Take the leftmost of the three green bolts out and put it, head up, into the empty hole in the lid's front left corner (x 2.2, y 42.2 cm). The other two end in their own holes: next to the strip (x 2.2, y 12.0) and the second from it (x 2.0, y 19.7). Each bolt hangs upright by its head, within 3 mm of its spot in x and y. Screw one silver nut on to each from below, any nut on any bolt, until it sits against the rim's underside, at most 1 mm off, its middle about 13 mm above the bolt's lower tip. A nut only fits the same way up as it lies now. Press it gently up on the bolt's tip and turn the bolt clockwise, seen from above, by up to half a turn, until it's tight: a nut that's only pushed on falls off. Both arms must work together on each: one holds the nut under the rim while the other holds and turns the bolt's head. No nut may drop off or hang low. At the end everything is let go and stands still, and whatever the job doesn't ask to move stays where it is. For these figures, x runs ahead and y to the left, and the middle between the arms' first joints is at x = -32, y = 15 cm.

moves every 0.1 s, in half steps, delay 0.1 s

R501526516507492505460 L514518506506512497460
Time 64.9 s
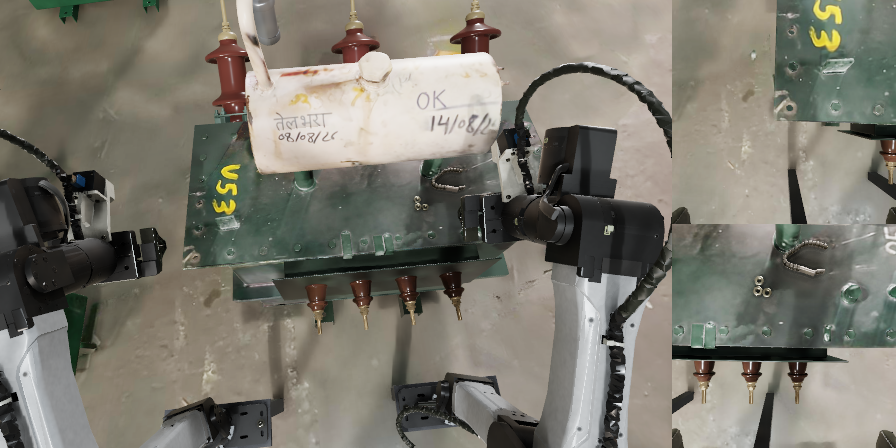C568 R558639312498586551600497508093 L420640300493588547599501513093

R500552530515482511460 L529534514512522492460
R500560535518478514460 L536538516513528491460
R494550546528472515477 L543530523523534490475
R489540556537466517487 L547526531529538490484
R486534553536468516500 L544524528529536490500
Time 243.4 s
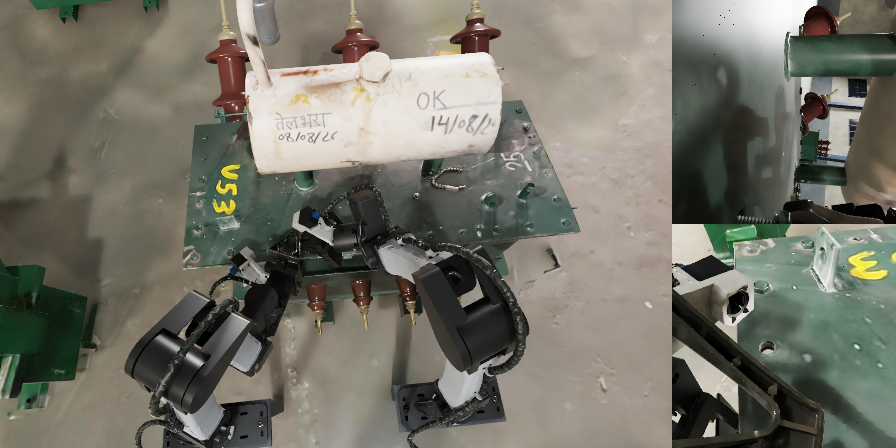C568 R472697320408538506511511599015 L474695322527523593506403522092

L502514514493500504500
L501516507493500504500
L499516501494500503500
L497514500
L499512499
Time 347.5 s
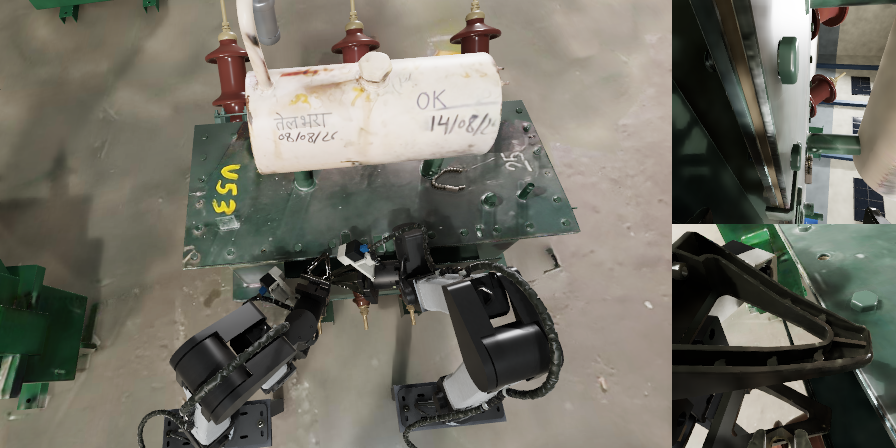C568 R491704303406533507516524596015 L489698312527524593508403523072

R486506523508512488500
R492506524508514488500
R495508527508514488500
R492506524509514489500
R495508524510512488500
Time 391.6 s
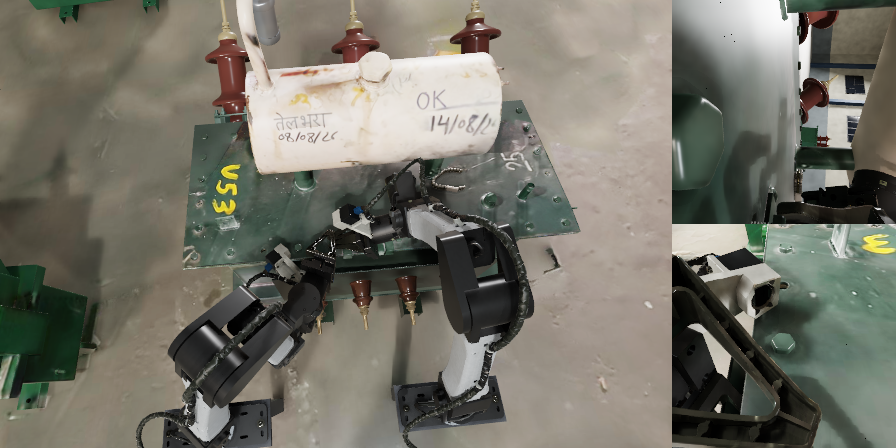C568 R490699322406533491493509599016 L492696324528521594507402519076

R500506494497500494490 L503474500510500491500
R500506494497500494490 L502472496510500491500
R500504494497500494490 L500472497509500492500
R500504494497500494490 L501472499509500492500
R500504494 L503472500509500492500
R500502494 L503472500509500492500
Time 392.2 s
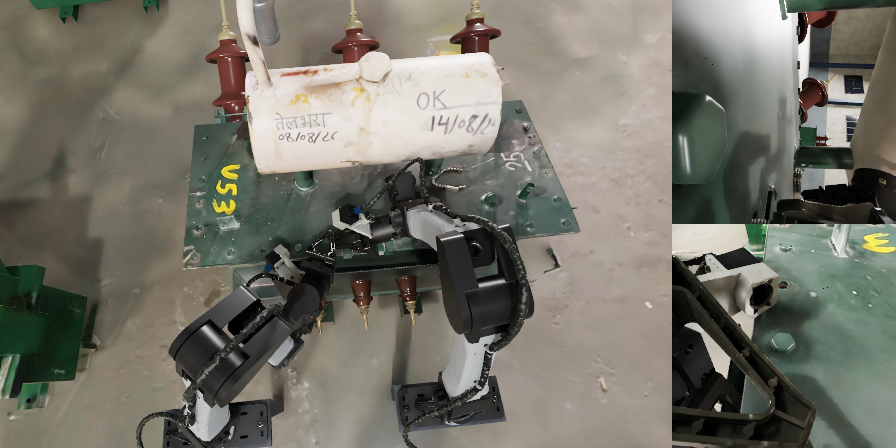C568 R490699322406534491493509599016 L492696324528520594507402519076

R500502494 L503472500509500492500
R500500494 L503472500509500492500
R500500494 L503470500509500492500
R502500496 L503470500509500492500
R502500496 L503470500509500492500
R502498496 L504470502509500492500
R502498496 L504470502509500492500
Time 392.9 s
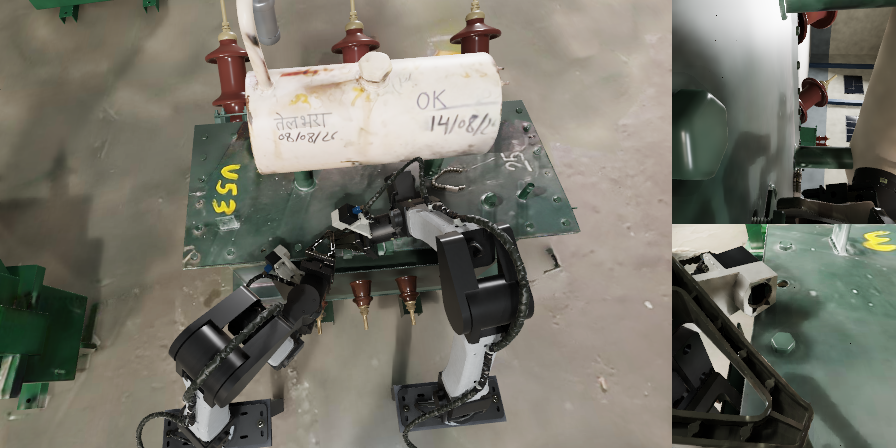C568 R490699322407535491494509599016 L492696323528520594507402519076

R502498496 L503470503509500492500
R502498496 L503470503509500492500
R502498496 L503468503509500492500
R502498496 L503468503509500492500
R502498496 L503468503509500492500
R502498496 L504468504509500492500
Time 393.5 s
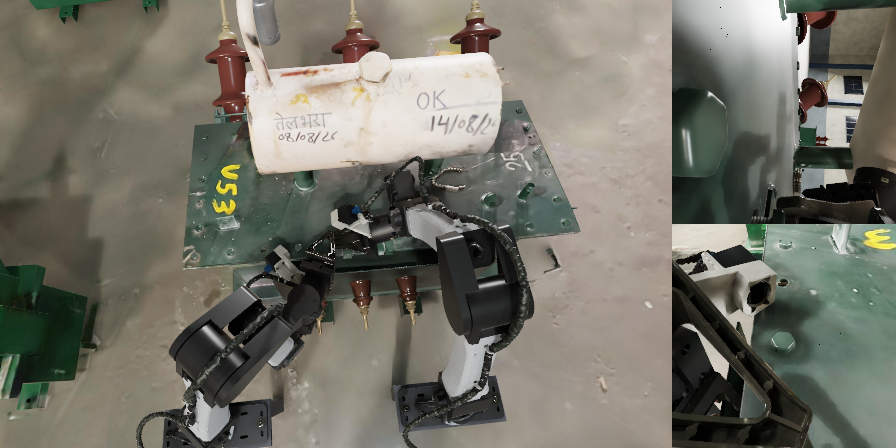C568 R490699322407536491494509599016 L492696323528520594507402519076

R502498496 L504468504509500492500
R502498496 L504468504509500492500
R502498496 L504468504509500492500
R502500496 L504466504509500492500
R502500496 L504468504509500492500
R502500496 L504468504509500492500
R502500496 L504470504509500492500
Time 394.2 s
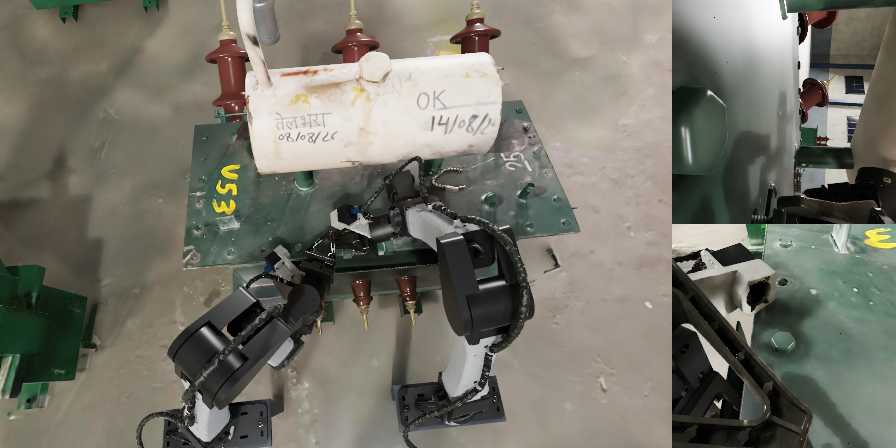C568 R490699322407536491494509599016 L492696323528521594507402519076

R502502496 L504470504509500492500
R502502496 L504470504509500492500
R502502496 L503470503509500492500
R502502496 L504472504509500492500
R502502496 L503472503509500492500
R502502496 L504474504509500492500
R502502496 L504474504509500492500
R502502496 L501474501510500491500
R502504496 L500474500510500491500
R502504496 L500474500510500491500
R502504496 L501472501510500491500
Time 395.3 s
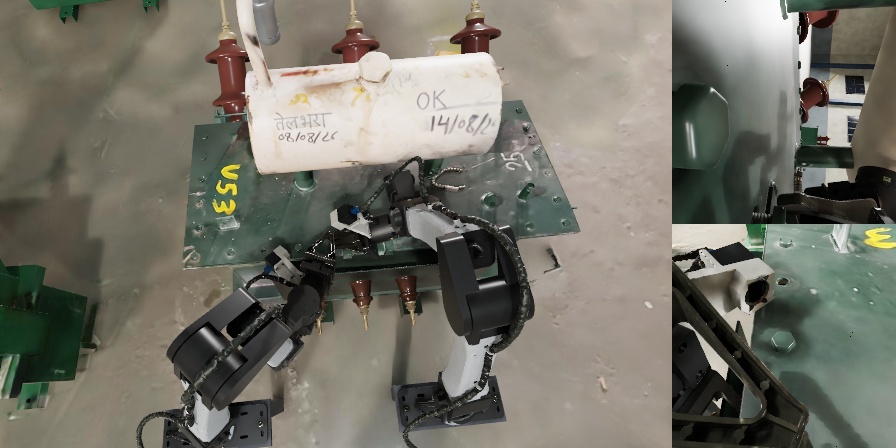C568 R490699322407536491494509599016 L492696323528521594507402520076

R502504496 L501472501509500492500
R502504496 L501472501509500492500
R502504496 L503472503509500492500
R502504496 L501474504509500492500
R502504496 L503474506509500492500
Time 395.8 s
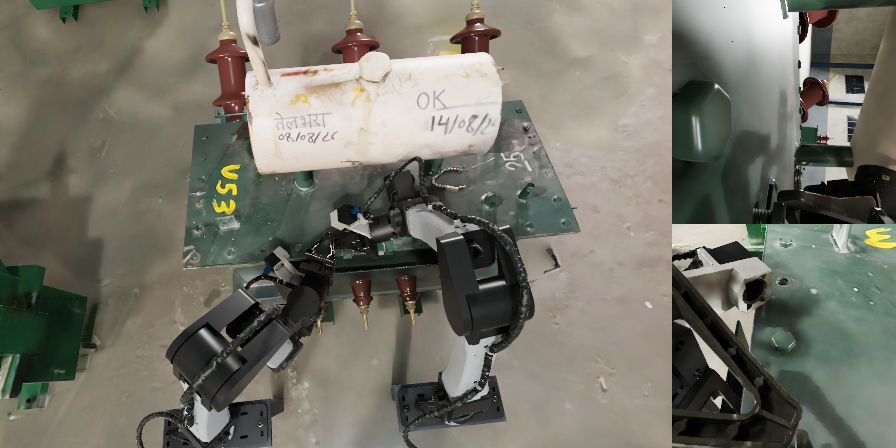C568 R490699322407536491493509599016 L491696322528521594507402520076

R502504496 L503474506509498492500
R502504496 L503474506509500492500
R502504496 L503474506509500492500
R502504496 L501476504509500492500
R500504494 L501476504509500492500
R502506493495506494490 L501476504509500492500
R503510492494512487490 L501476504509500492500
R505512490491518478490 L501476504509500492500
R505514487487520474490 L501476504509500492500
R505514487487504480490 L501476504509500492500
R506518486485488487490 L503476506509500492500
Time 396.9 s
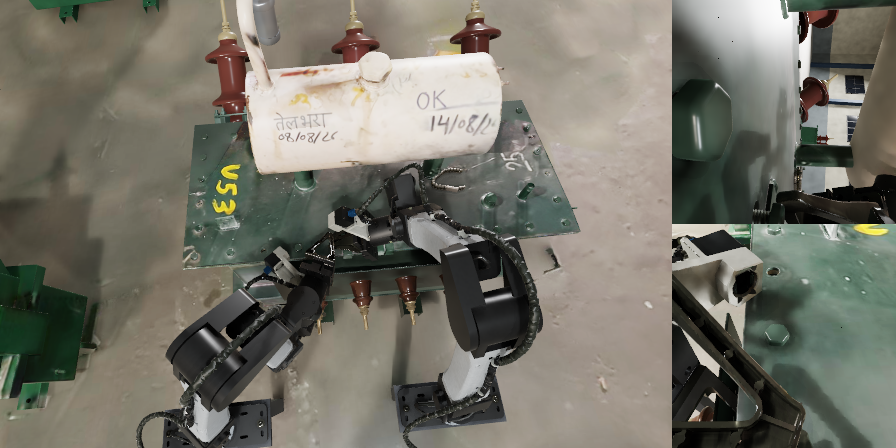C568 R491699322410543498500506600016 L491696322528521594507402520076

R506516486485486492490 L503476506509500492500
R505518485485490495490 L503476506509500492500
R505520485489496497490 L503474506509500492500
R505522485487498498490 L504474504509500492500
R506524486486500497490 L504474504509500492500
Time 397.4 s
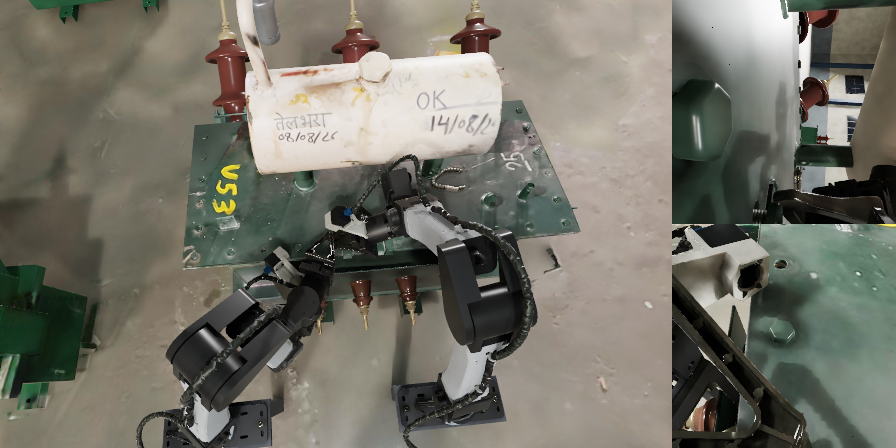C568 R490700322412546492495507600016 L491696322528521594507402520076

R506524486486500497490 L504474504509500492500
R505526485486500497490 L503474506509500492500
R505528485486500497490 L503474506509500492500
R505528485485500498490 L504474504509500492500
R506530486485500498490 L504474504509500492500
R506530486486500497490 L504474504509500492500
R505530485486500497490 L503474506509500492500
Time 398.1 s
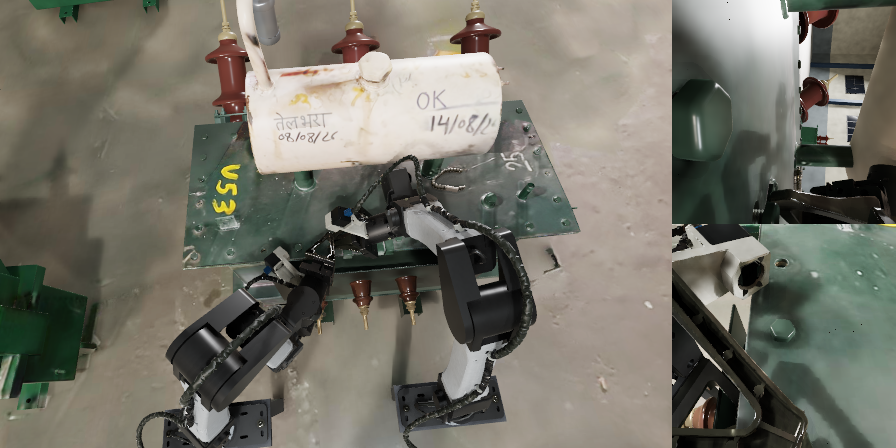C568 R490700322411546492494507600016 L491696322528521594507402520076

R506528486486500497490 L504474504509500492500
R506530486486500497490 L504474504509500492500
R506530486486500497490 L504474507509500492500
R506530486486500497490 L502476509509500492500
R506530486487502495490 L504476510509500492500
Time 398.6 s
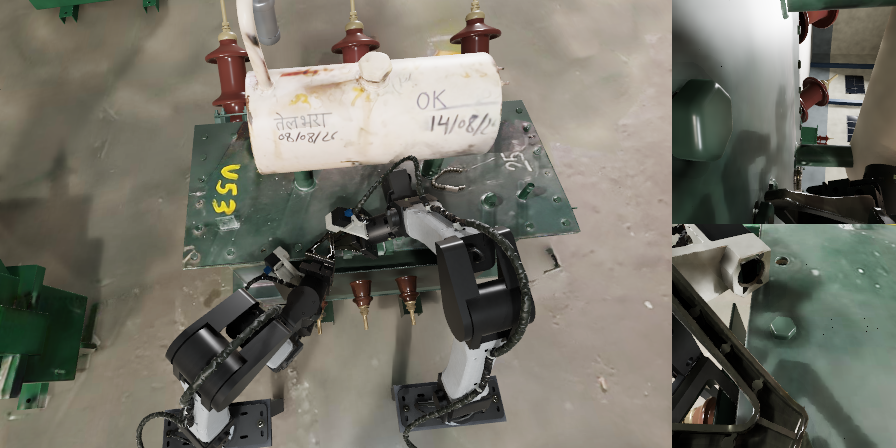C568 R491701322411545492494507600016 L491696322528521594507402520076

R506530486487502495490 L507476510509500492500
R506532486487502495490 L507476510509500492500
R506532486485502495490 L507478510509500492500
R506532486485502495490 L507478510509500492500
R506532486485502495490 L507478510509500492500
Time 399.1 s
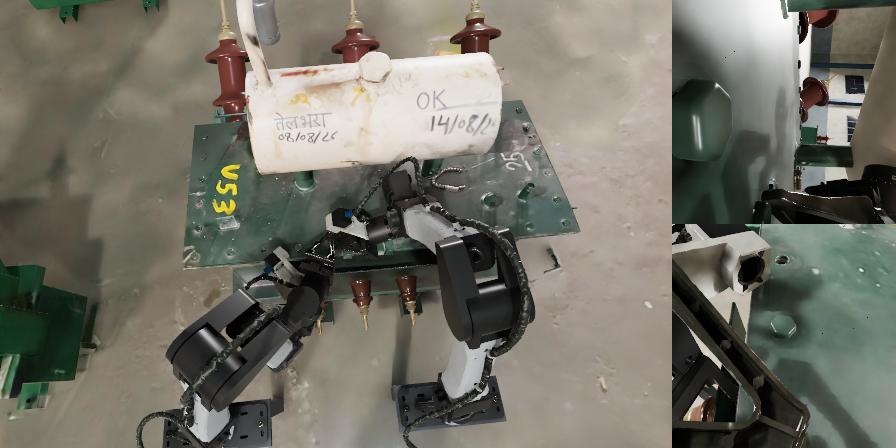C568 R491701322411545492494506600016 L491696322528521594507402520076

R506532486485502495490 L507480510509500492500
R506534486486502494490 L507480510509500492500
R506534486486502494490 L505480509509500492500
R506536486486502494490 L505482509509500492500
R506536486486502494490 L505482509509500492500
R506536486486502494490 L505482509509500492500
R506536486486502494490 L505484509509500492500
R506538486486502494490 L505484509509500492500
R506536492489502494490 L505484509509500492500
R506534497493502493490 L505484509510500493500
